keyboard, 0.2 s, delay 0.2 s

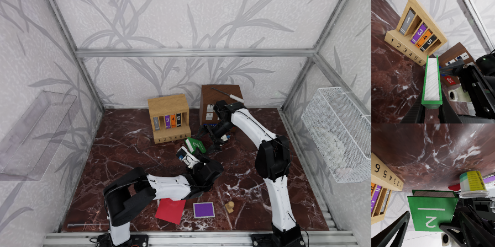R 77 752 497, -67 70 -25, 38 2 -93, 93. L 46 742 457, -11 24 96, 66 -71 25, 22. Camera 889, 0 77 64, 100 0 0

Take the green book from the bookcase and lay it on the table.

R> a2 f1 s1 L> x22
